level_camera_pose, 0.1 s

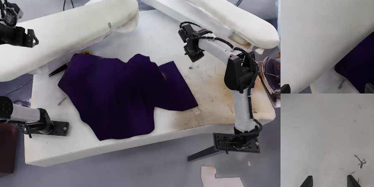R 314 837 631, 32 88 34, 48 16 -86, 43. L -465 579 506, 3 88 48, 99 2 -10, 94. Camera 899, 1 91 42, 100 -1 0
R579709408532588534548516414043 L384645376503588548599502490094

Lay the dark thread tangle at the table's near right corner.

R577714398536591519550498413042
